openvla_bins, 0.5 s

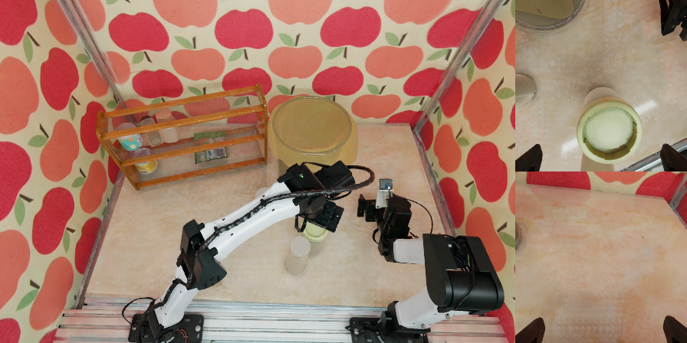R 394 86 965, 13 -49 86, 99 -3 -16, 96. L 152 116 795, 22 34 91, 87 35 -34, 96. Camera 919, -2 -57 -82

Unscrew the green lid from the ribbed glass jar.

128 128 128 128 128 128 255 134 131 126 123 128 132 255
